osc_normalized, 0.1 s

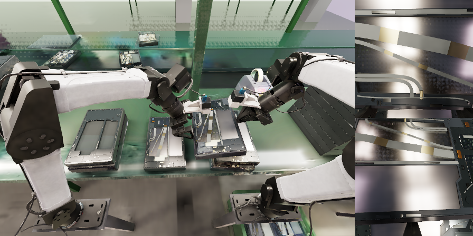R 249 -251 153, 5 52 -85, 100 -7 2, 0. L 254 -80 117, -7 -54 -84, -100 6 4, 94. Camera -71 -17 557, 64 -3 -77, -3 -100 1

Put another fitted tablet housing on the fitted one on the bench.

[0.016, 0.078, 0.001, -0.009, -0.006, 0.014, 1.00, -0.007, 0.087, -0.011, 0.002, 0.009, 0.005, -0.99]
